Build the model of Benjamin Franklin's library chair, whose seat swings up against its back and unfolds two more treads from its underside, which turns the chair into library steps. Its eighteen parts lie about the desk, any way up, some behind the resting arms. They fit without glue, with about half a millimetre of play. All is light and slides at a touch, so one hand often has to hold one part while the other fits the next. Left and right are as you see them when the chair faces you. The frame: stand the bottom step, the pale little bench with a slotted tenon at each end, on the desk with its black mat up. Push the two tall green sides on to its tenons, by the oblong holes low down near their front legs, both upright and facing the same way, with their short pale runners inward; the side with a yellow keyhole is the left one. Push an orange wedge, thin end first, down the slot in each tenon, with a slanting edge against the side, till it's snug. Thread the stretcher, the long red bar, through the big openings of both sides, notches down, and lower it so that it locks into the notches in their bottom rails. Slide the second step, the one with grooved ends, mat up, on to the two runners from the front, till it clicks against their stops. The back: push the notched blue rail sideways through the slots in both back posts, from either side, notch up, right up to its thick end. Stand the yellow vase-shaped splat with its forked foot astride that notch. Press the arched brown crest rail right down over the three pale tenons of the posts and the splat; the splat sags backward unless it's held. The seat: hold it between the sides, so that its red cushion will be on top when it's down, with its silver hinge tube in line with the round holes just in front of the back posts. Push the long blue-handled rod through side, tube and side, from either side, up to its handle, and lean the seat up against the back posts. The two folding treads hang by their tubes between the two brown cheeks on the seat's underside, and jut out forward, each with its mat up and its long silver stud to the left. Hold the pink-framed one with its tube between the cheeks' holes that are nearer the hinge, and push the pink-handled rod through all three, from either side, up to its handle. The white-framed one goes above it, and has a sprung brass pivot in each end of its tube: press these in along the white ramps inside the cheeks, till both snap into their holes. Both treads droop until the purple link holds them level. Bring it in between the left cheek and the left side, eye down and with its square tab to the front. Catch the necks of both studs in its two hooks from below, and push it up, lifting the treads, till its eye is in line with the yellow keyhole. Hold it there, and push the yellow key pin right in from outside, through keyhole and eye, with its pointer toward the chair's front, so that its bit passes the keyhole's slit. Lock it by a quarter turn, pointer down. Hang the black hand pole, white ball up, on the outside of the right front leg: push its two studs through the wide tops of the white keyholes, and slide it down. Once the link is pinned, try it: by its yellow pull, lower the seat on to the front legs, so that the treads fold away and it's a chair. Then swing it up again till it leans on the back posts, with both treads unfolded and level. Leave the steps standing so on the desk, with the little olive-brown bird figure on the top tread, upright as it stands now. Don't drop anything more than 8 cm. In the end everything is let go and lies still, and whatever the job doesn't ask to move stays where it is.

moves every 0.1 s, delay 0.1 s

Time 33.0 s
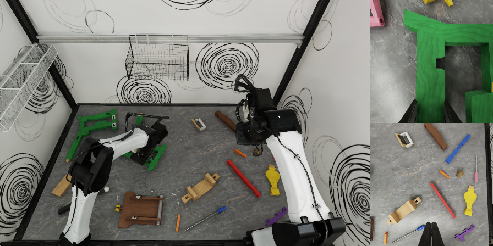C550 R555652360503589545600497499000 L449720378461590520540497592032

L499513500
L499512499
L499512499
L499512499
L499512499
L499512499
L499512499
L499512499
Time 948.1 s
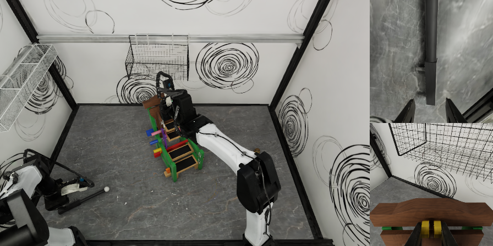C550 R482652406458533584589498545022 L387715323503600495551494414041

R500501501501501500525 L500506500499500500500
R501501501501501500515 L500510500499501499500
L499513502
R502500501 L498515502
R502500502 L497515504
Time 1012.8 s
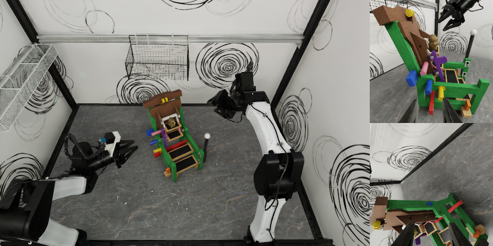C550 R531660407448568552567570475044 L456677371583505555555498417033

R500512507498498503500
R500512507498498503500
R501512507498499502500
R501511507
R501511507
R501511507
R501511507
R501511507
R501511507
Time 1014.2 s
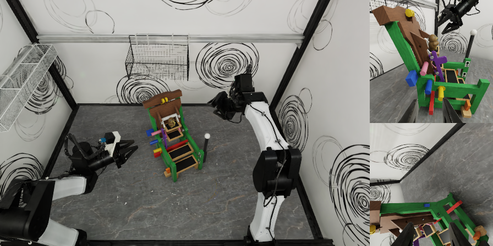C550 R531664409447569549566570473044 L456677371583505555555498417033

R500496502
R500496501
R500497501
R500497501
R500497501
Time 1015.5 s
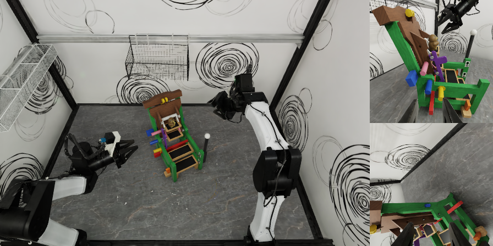C550 R531663409446568549566571474044 L456677371583505555555498417033

R500498501
R500497501
R500497501
R500498501
R500498501
R500497501
R500498501
R500498501
R500498501
done
